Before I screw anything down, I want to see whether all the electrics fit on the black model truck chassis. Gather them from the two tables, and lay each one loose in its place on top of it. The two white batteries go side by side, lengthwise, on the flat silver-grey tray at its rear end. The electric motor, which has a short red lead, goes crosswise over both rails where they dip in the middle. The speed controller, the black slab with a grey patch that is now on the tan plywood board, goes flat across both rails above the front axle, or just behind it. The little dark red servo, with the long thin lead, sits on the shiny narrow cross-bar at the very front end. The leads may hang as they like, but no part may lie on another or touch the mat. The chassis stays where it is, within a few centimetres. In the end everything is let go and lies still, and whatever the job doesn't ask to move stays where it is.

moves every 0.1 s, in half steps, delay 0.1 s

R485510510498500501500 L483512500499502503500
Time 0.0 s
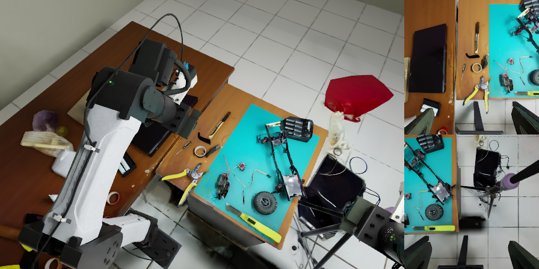C562 R585625263524589537583501444092 L486625327526589538585498447092

R471520518496498501500 L468524500496504506500
R452530530494498502500 L447536497494508507500
R442532534494502502500 L440538496496512506500
R453520523 L455526494500514504500
R455518522498508501500 L458522493501518504500
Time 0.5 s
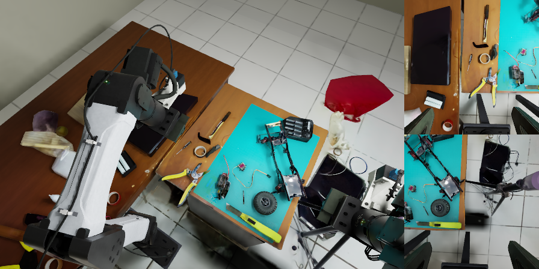C562 R577632269519592534587501450092 L476633327520593531585499448092

R452520526498508501500 L450526494503518503500
R440528533498506501500 L440534496501518504500
R461518520500508500500 L462520498503518503500
R461520522498510501491 L465518499503520503500
R457524528497508499491 L456526503503518503500
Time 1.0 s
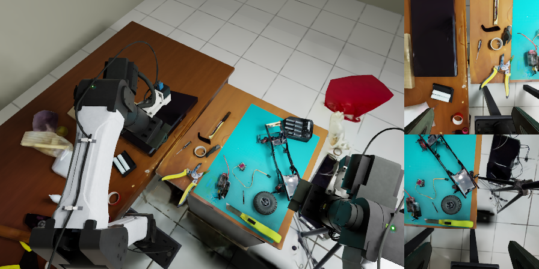C562 R566638275517594530588500452090 L465641326517595525582500443092

R441536536494506502500 L441538502500518506500
R461530526494508502500 L458528502501516504500
R462532528494510502494 L458530504500518504495
R455532533494508502494 L450536505498518505495
R441540541493504503500 L439546505496518506500
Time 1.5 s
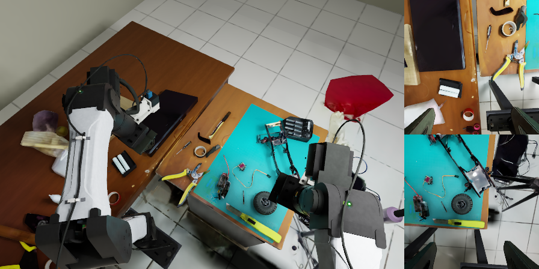C562 R556644281515595527588500453080 L454649325515597521579501439089

R458534530494506502500 L457534504497516503500
R460532529496508501494 L457536504498516505500
R454532531496506501494 L452540504499516507500
R440540539493504503500 L441552502497516508500
R457532528494506502500 L455538501496514506500
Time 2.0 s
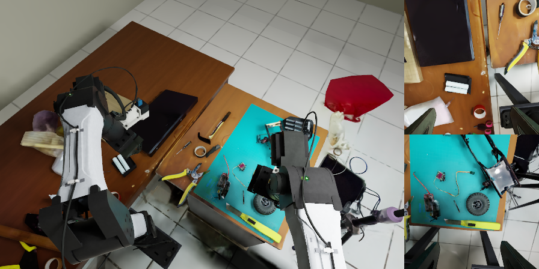C562 R544652288512597522589499455073 L444658325513598516575501434088

R457528532496506501494 L460542501496514506500
R451526539499504503494 L460548503497514508500
R439534548497502503500 L455562501494514507500
R456520541 L467546498493512505500
R456518541503504503500 L471546499494512507500
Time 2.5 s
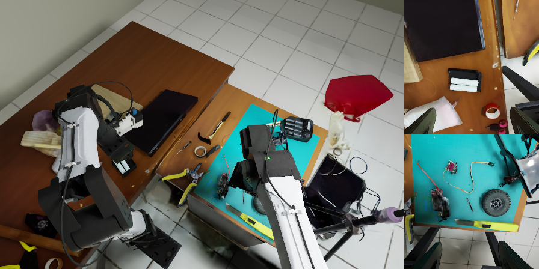C562 R534662293510599514590497457068 L435668325510599510571500429088

R451522545504504505500 L475550501497512508500
R441536552502502506500 L471562499494510507500
R455526538500502506500 L479548496493508505500
R461532533501502508500 L484542498495508504500
R464534534504502509500 L486538501497506503500
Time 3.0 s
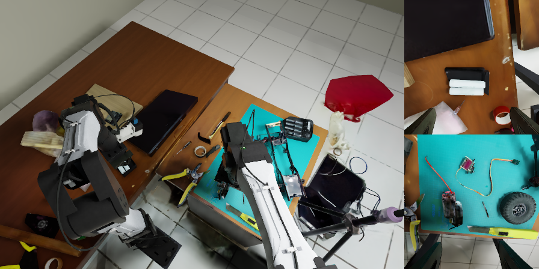C562 R526671299509599511591496458068 L431679325507600506567500426088

R462544530501500508500 L487540501497506503500
R464546519496500506500 L488536498496504501500
R475532508496500506500 L491522499
R482530503496502506500 L492516501499504503500
R486528501 L493516503
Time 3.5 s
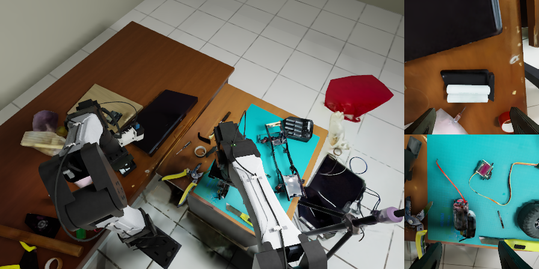C562 R522678303506599511591499459068 L430685325505600503565499424088

R487534499 L494518502
R490532497 L496516501
R490528497495500504500 L496514501
R488526498 L497512503
R488526498 L497514503
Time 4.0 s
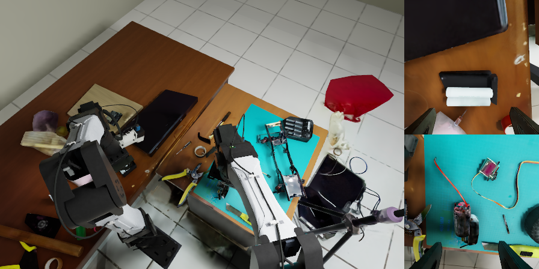C562 R521682304505599511591500459068 L430688324504600503564499423088

R490528497 L497514503500502500500
R490522497 L496510501
R492516497 L498506501
R490510497 L497504503
R491508499 L497502503
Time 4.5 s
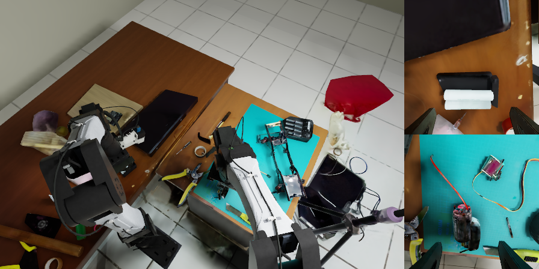C562 R521685304505599510591500459068 L429689324504600502564499423088

R491508499 L498502505
R491508499 L498502505
R493506499 L499502503
R493504499
R496502500
hold
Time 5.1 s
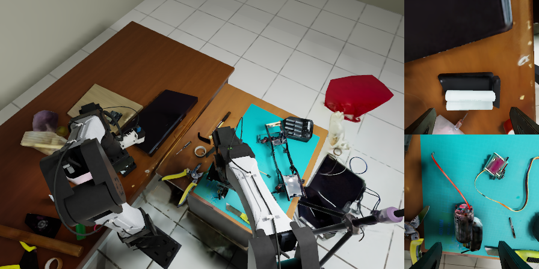C562 R520686304504599509591501459068 L429690325504600503563499423088

hold
hold
hold
R497530499 L494520502500502500495
R493560499 L491538504500502500495
R494566491 L493542499
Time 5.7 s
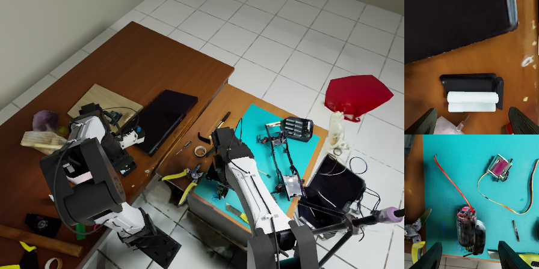C562 R519688305503599511591502459068 L428691326503600504563501422084

R497548488493498499500 L498530494
R500524496 L499516498
R501506502 L500506500
hold
hold
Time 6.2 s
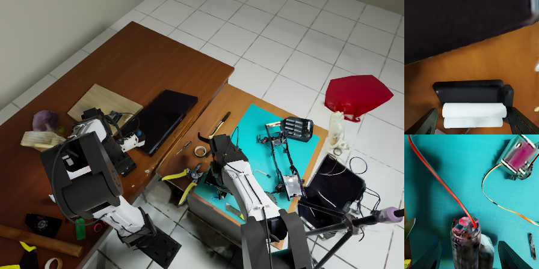C562 R519696303503600509591501459068 L428696325504600503563500422083

hold
R502500499500500500492
R502500499500500500492
R502500499500500500492 L499502498500500500494
R502498499500500500495 L499502498500500500494
R502498499500500500472 L500502500500500500481
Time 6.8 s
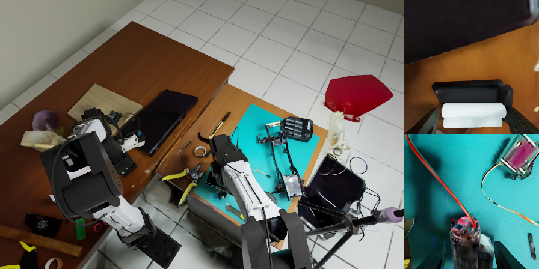C562 R519696303503600509591500459058 L428697325504600502563499422079

R502498499500500500474 L498500501500500500484
R500498500500500500488 L498500501500500500492
R502498499500500500489 L498500501500500500492
R502498499500500500489 L498500501500500500492
hold
R502480499 L498480501
R502460499500502500490 L498458501
R501430504502512499490 L499426503501504502490
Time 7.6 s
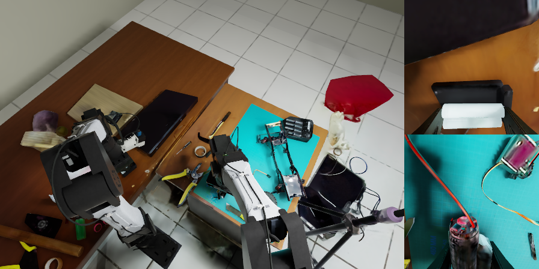C562 R519696302504600507591500459043 L428696324505600501562498422070

R501402514508522499490 L497396514508506503490
R501368536517534500490 L508366525514508507490
R507344540523542497490 L519350527518510508490
R518346545525544497490 L544378523517510506490
R531360546526542494490 L565410522516510507490
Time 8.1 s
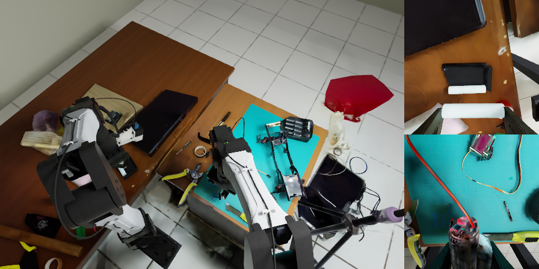C562 R520682300506600498585494447043 L431679322507600497560494420070

R538376541523540493490 L576434513512506502490
R562402542521540494490 L581448509512502502490
R579428548519540493490 L584456510513500501490
R587448545514538492490 L586462504511498500490
R591466543511536489490 L587472496508496499490
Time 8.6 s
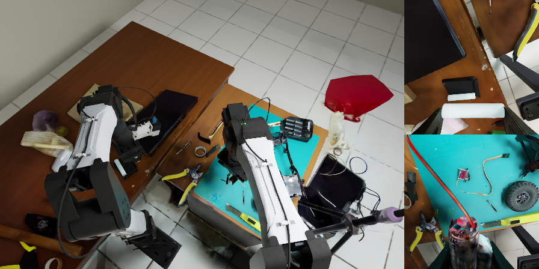C562 R528665306508600504570497429043 L446671324505600501552498415070

R590478542509534490490 L586478489506496498490
R592482541509534490490 L585482487504496499490
R596482541509534490490 L581484487503496497490
R596480541511534489490 L578484486503494497490
R595480539511534489490 L576484485503494497490
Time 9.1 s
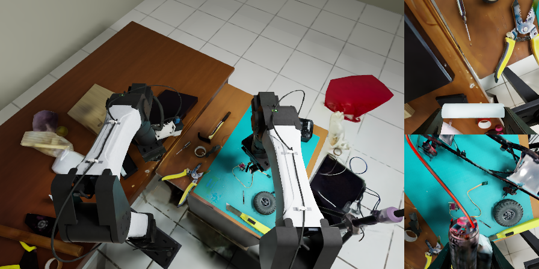C562 R545664313511599504554497416043 L462670324505600501548498413070

R595484539511534489490 L574484486503496497490
R597488539512536487490 L570482487506496498490
R594494536512534487490 L565482491506496498490
R580514528508534488490 L555482493506494498490
R564526524506532489490 L544482497506494498490
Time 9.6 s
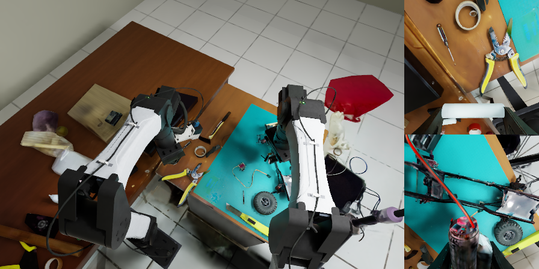C562 R561665319515599504535499406043 L476670321506600500546497411070

R549532521506530489490 L536482503506494498490
R542526518506526489490 L532482504507496497490
R533512508503520492490 L525482507507496497490
R528518500501516491490 L522480506507498497490
R524522501501514491490 L522480506506498498490
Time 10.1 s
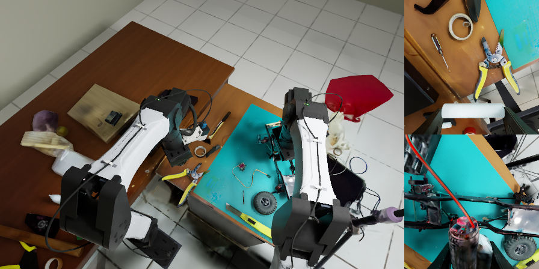C562 R567672322517598505523501403043 L480671320506600500547497412070

R521522498501514491490 L522480506506498498490
R521516498501512493490 L523480508507498497490
R519514499501512493490 L521478509507498497490
R519510499501512493490 L522476511507500497490
R521510498501512493490 L522476511507500497490
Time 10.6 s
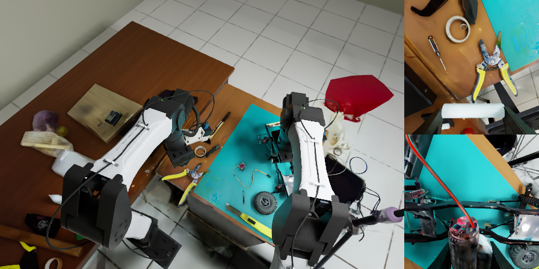C562 R568677322518598504518500402043 L482671320505600499547497412070

R521510498501512491490 L521476509507500497490
R521504498501510491490 L518476508507500497490
R519500499501508491490 L516476509507498497490
R519498499501506493490 L514476509507498497490
R519496499501506493490 L514476509507498497490
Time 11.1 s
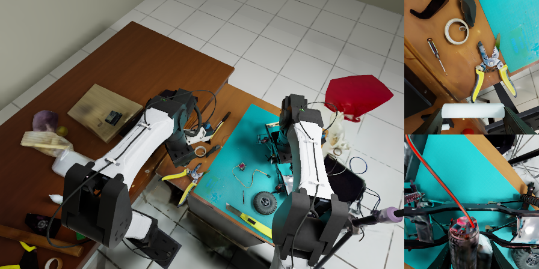C562 R568679322518598504516501401043 L483671320505600499547497412070

R519496499501506493490 L514476509507500497490
R520494501501506493490 L511482506506500498490
R517494500501504493490 L505488502
R511494500500504496490 L500494500
R507496501 L499496498
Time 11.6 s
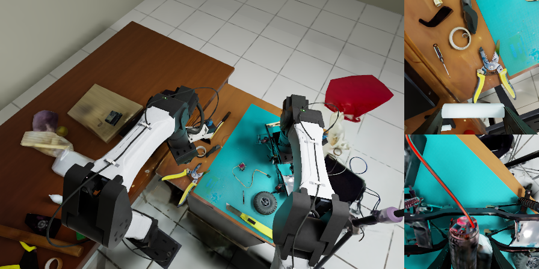C562 R570679322521598503514500401043 L485669321507600502547499412070

R503496501 L499496498
R501496502 L499496498
R499496503
R499496503
R500496504
R500496504
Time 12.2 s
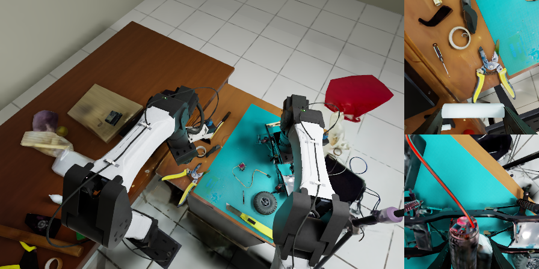C562 R570679322522598503513500401043 L485669321507600502547499412070

R499498503
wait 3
R506504500502500499490
R513510499
R513518495
R508526493
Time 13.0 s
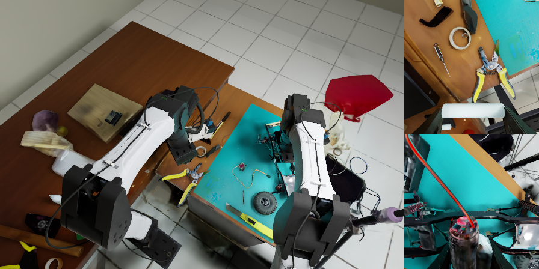C562 R571678323522597505512502401043 L485668321507600503547499412070

R501528487
R497522488496498500490
R497516488
R498512490
R497512488
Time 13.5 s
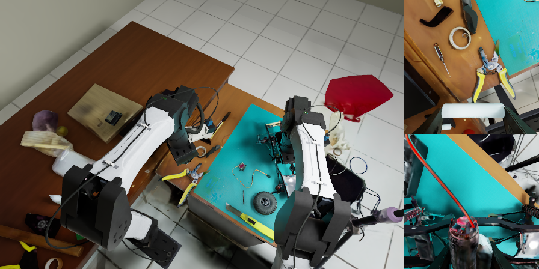C562 R572681323522597505512503401043 L485668321507600503547499412070

R498510490
R498510490
R497504493
R499498496499498498514
R499496498499498498512
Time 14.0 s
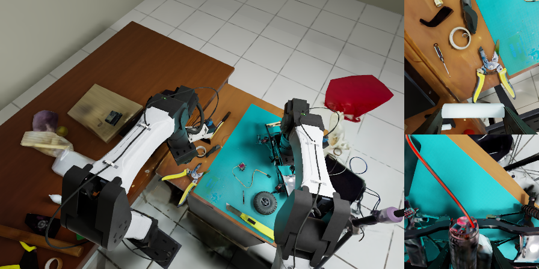C562 R572683322522597503511501401044 L485668321507600503547499412070

R499496498500498500508
R498494501
R498494501
R498494501
R498484501
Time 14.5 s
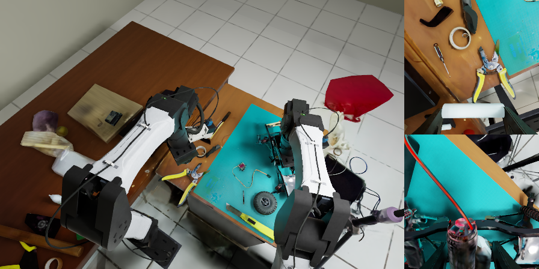C562 R572683322523597503512500401053 L485668321507600503547499412070

R498474501
R498458501
R499442509
R501424513508496499500
R502416510510492498500
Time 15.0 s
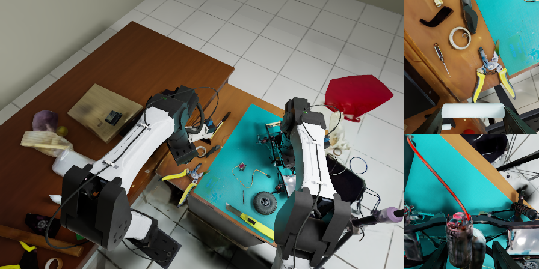C562 R572679320522597500512497401053 L485668321507600503547499412070

R503416492510486498500
R504410479508482499500
R506414455508478499500 L516496496
R510430438506478500500 L533494491500504500490
R508454445503482501500 L534492493
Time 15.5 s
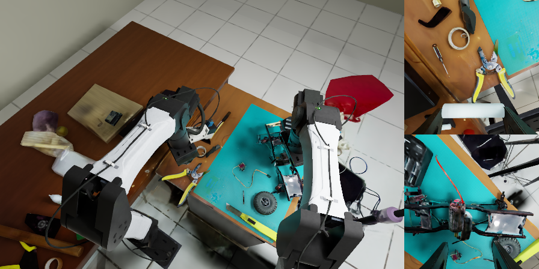C562 R572664315524597505522500402053 L486668320507600502546499411070

R507472443501480502500 L544496491502502499490
R503484436499478503500 L555500487499500498490
R502486430498478505500 L561502484497500499490
R503478432501478504500 L568504486497500499490
R503478432503476503500 L576510485496500500490
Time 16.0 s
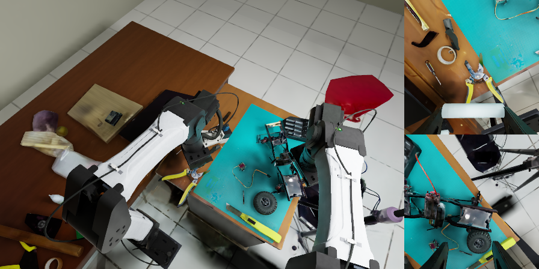C562 R575658300524597508533500406053 L497666317508600504540501408070

R502482430501476504500 L581512483496502501490
R500490452501482504500 L559512491
R500492457501482504500 L559512491498498501490
R500494451500480504500 L567512490498498501490
R501490437500478504500 L583512486498502501490
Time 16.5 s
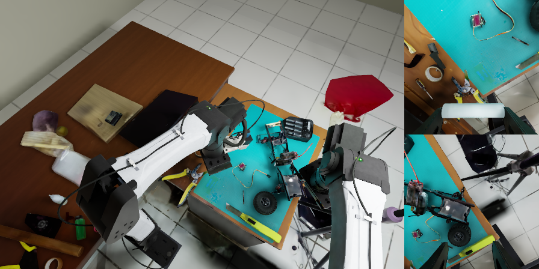C562 R576654287524596511543500410053 L511665312509600503535500406070

R499488455501482504500 L564514492
R498488458501482504500 L564514492498498501490
R498494451500480504500 L572514491500500500490
R500494440500480504500 L585514486500504500490
R497492456501482504500 L565516489
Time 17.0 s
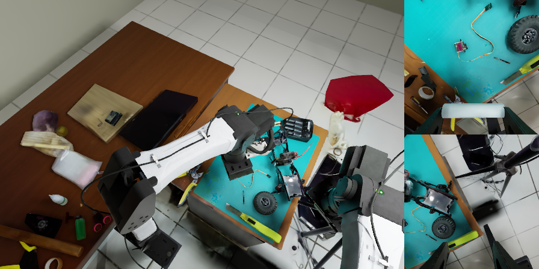C562 R578650275524596514551500414053 L525665309510599503529500404070

R494492459500482504500 L563516490499500503490
R495498455499480507500 L571516489499500503490
R496496446499480507500 L581516483499504503490
R493496462500482506500 L559522487
R493496466500482504500 L559520487497500503490
